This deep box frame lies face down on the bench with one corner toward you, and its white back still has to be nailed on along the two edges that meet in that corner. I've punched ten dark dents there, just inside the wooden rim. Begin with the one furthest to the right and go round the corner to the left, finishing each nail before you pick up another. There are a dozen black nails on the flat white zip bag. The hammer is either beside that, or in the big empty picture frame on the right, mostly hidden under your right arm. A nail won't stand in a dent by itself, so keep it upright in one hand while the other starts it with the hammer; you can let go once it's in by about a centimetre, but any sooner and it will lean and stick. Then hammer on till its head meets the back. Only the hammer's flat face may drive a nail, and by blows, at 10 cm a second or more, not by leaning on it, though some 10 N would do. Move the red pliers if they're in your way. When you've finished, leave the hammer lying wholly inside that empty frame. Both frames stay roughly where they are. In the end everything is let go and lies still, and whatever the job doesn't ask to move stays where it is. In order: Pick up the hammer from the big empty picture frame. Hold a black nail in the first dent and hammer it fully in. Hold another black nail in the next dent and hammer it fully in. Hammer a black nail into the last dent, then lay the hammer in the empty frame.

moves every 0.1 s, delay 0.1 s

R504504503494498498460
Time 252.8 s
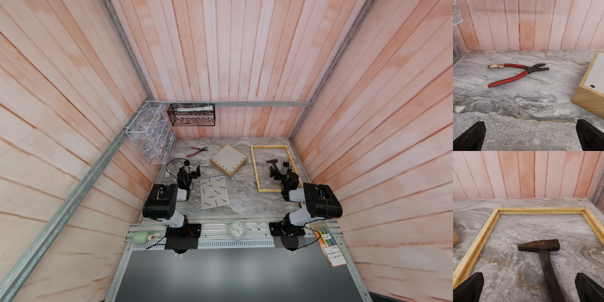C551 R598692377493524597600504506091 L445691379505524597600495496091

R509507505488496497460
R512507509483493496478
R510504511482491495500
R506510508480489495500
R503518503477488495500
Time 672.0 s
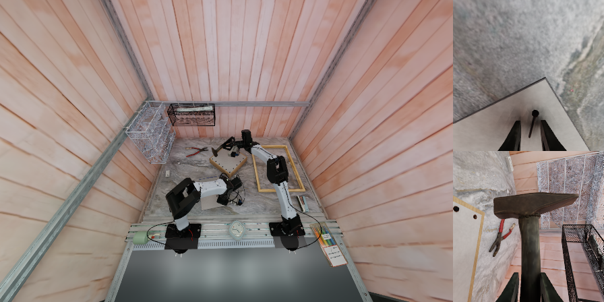C551 R499672408402521503480403512021 L501714324494600504468502405019

L497503499
L498503499
L498503499
L498503499
L498503499
L498503499
L498503499
L498503499499500501480
L498503499499500501480
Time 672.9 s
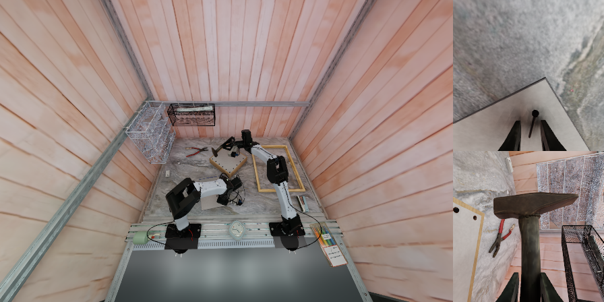C551 R499672408402521503480403512021 L501714323493600502468500405008

L498503501500500501492
L499503501
L499503501
L499503501
R500500514499501506490 L499491501
R500499529498502512490 L499480501
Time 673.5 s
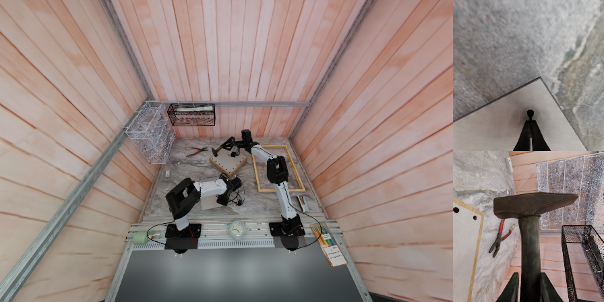C551 R499672408402520503481403513021 L501714323493600502468500405001

R499500541499503518490 L501469503504496494499
R498512547499504521490 L503459504506491487499
R502525537495504514490 L502452510509487481499
R503527524494504508490 L500451514509484477499
R502519513495504503490 L499460521508484476499
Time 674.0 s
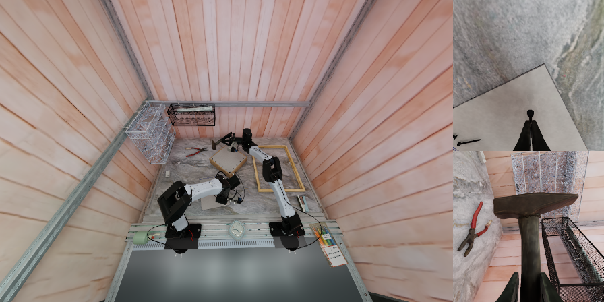C551 R498670419400500503500401513021 L500704325505599509476510403001

R502508511499504503490 L499468524507484476499
R499509510500505502490 L500472528508485476499
R499512511500505501490 L502473531509485475499
R499517511498505500490 L503472534510486473499
R499519510497505499490 L504471536511486472499
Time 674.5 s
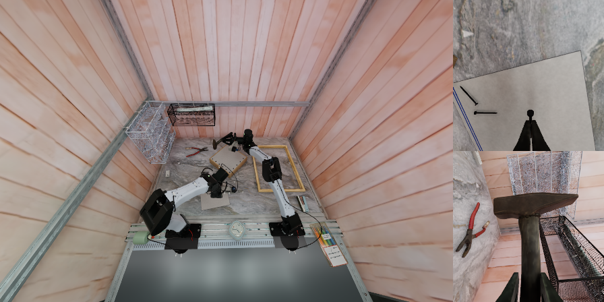C551 R498667420400497502503401511021 L495699335524595519500519402001

R500517508497505499490 L505470537512486472499
R500510506498504499490 L506468538513487471499
R500504503 L506466539514487471499
R500504500 L506464541515487471499
R500504499 L506462541516487471499
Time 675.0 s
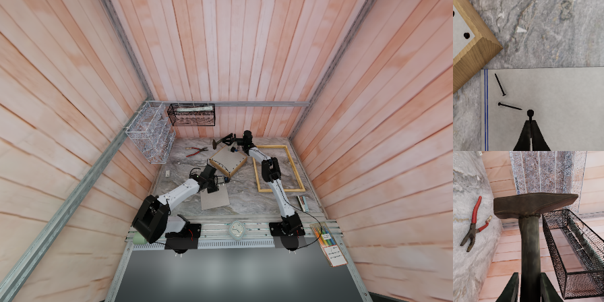C551 R498671422400498507503401513021 L491697346541585533526524406001

R500503498 L506460542517487470499
R500500498 L505458542517487470499
R500498498 L504455544518487470499
R500498498 L504453545519487471499
R500497498 L503453545519487471499
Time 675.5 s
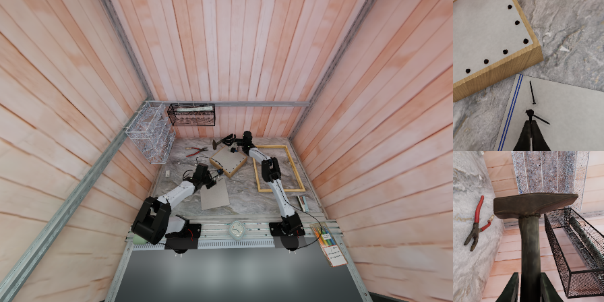C551 R498673422400498507503401514021 L488694358552568551551523417001

R500497498 L502456544518487471499
R500496499 L500457543518487472499
R500495499 L499455543518487472499
R500495499 L498451544520487472499
R500495499 L497448544521486472499
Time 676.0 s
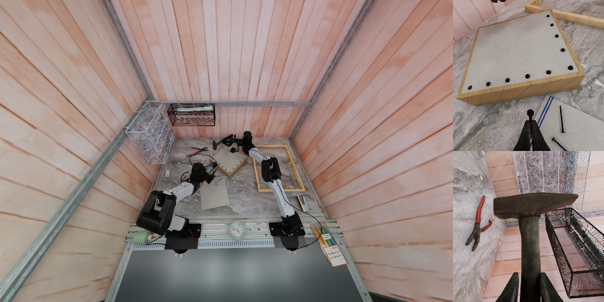C551 R498673422400499507502401514021 L486692371556549567571514431001

R500495499 L495448543521486472499
R500495499 L494446543521485472499
R500495499 L490445543522484472499
R500495500 L489445543520487479499
R500495500 L487444543518492485499
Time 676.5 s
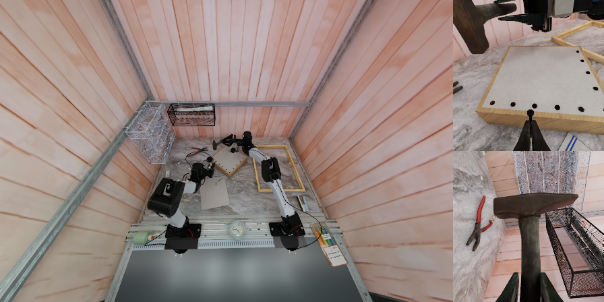C551 R498673422400499507502401514021 L484690382553531579583501444001

R500495500 L487441544517495490499
R500495500 L488443544516498493499
R500495500 L493459537513500495499
R500495500 L496473531510502496499
R500495500 L499481520509502497499
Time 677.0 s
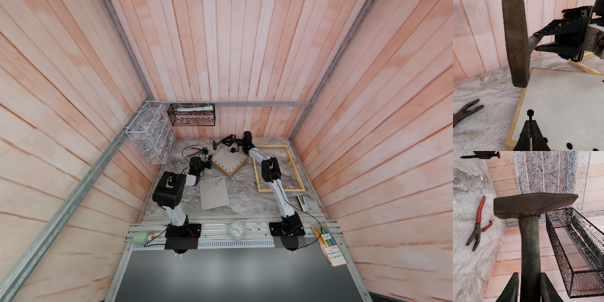C551 R498673422400499507502401515021 L479684397548522585587498451001

R500495500 L500480513510502497499
R500495500 L502475509512502497499
R500496500 L502474509513502497499
R500497500 L501478508512501497499
R500498499 L501480508512501497499
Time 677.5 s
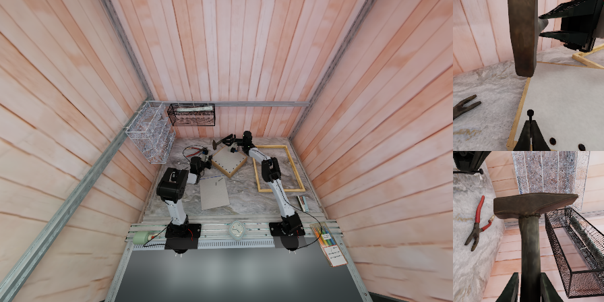C551 R498672422400499507502401514021 L479689398549523584587497450001

L500480507511501497499
L500477506511501497499
L500476505511501497499
L500476506511501497499
L500479506510501497499
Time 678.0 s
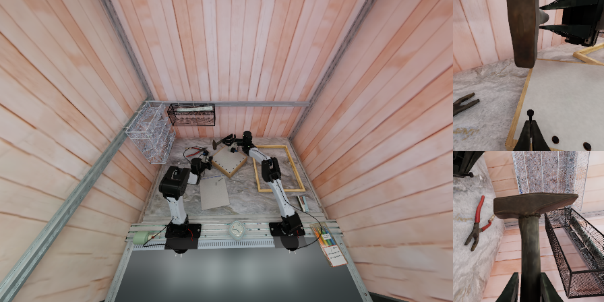C551 R498672422400499507502401514021 L479692399549521584587498450001

L500482506510501498499
L500479505510501498499
L500475505510501498499
L500472506510501497499
L500471506511501497499
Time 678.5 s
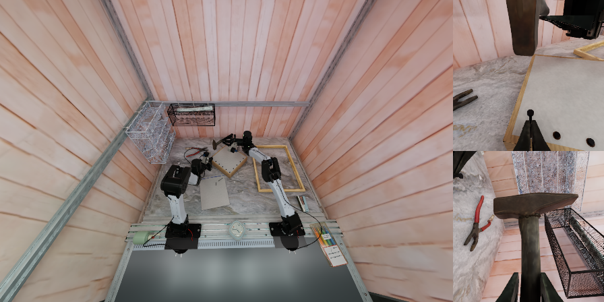C551 R498672422400498507503401514021 L479695399549522584587497450001

L500471506511501498499
R500503500 L500472506510500498499
R500504500 L500475505509500498499
R500503500 L500479505507500498499
R500503500 L500482504505500499499
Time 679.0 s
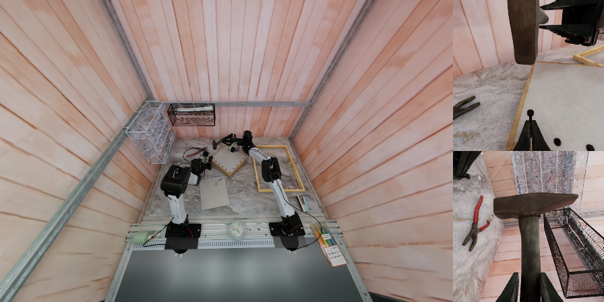C551 R498671422400498507503401514021 L479692399550517585586499450001

L500486504504500499499
L501489502
L501492501
L500494500
L500496500
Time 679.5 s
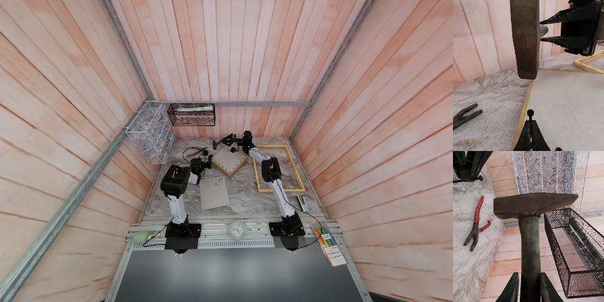C551 R498672422400498507502401514021 L479688400550513586586500450001

hold
hold
hold
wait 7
R497500495 L499508501
R494499490500499501490 L497514501498500501499
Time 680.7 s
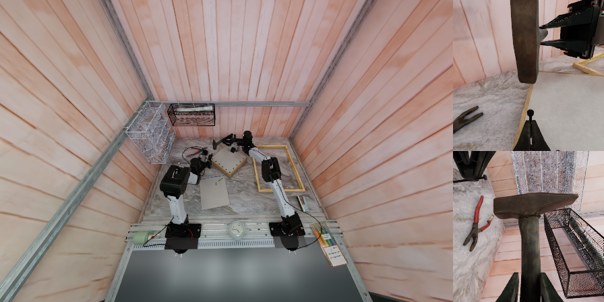C551 R498672422400498507503401514021 L479687400550513586586500450001

R494498491 L497514501
R493490490 L498519501
R494484490503500502490 L499523501
R495484491504501502490 L500525500
R497484495504501502490 L500521500
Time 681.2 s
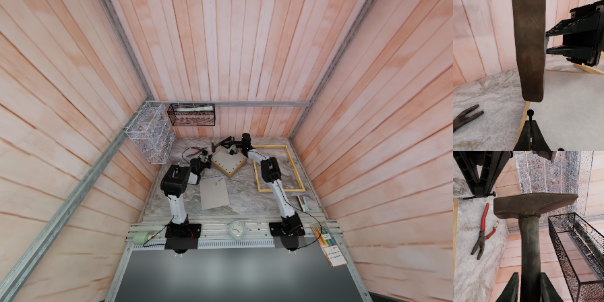C551 R496675417400499505502401516021 L478689401550513586586500450001

R498486497503501501490 L500518500
R498489497502502501490 L500517500
R498491496 L500520499
R496491495502502501490 L500522499
R496490497503502501490 L500519499
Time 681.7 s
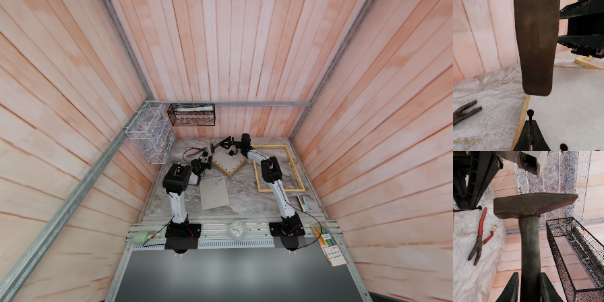C551 R494673414400498504502401515021 L478693401550513586586500450001

R498490500503502501490 L500516499
R500490502503502501490 L500513499
R502491504503503501490 L500512499
R502491504502503501490 L499513499
R502491504502503501490 L500513499
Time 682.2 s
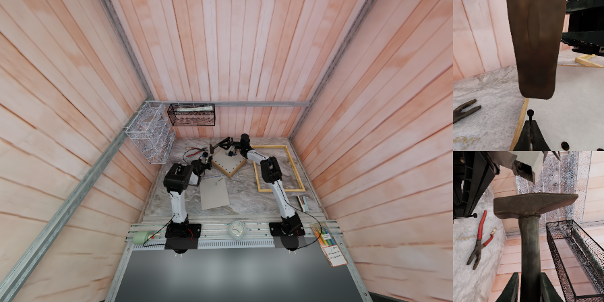C551 R493673413400498503502401514021 L478694401550513586586500450001

R502492503502502501490 L500512499
R502494502 L499508499
R501497502 L499506499
R501500502 L499505499
R501502502 L499505499
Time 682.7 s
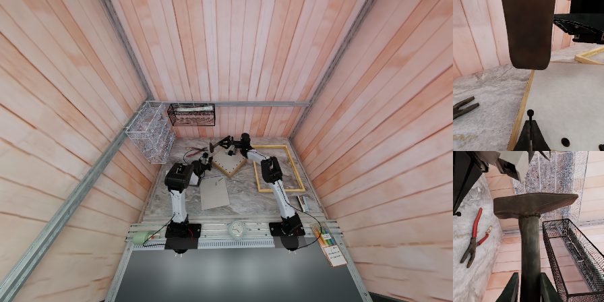C551 R493670414400497505503401512021 L478696401550513585586500449001

R501502501 L499505499
L499504499
L499504499
L499504499
L499504499
L499504499
L499504499
L499504499
R500516501500501500490 L499505499
R500531501 L499507499
R500544502501502499490 L499508499
R500557502 L499509499
R500569504 L499510499
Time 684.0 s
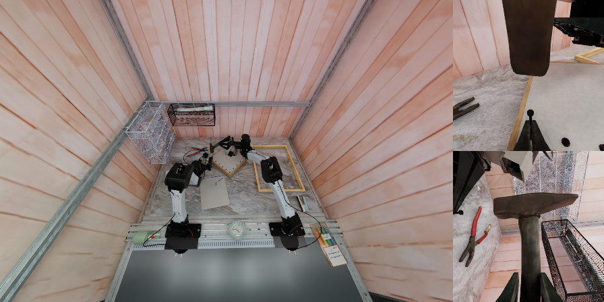C551 R493672413400495505505400507021 L478696401551512585586500449001

R499579504496501498490 L498511499
R499555503494501498490 L498510499
R500523501495501498490 L498510499497499500499
R500494500496501498490 L498509499497499500499
R501480500496501498490 L498509499497499500499
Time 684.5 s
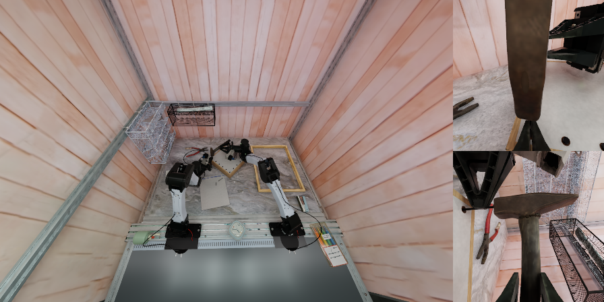C551 R493682414400496506505400508021 L478696401551512585586501449001

R501466500496501498490 L498509499497499500499
R501454500 L498509499497500500499
R500478500 L499509499497500500499
R500507501 L499509498497500500499
R499535502 L499508499496500500499
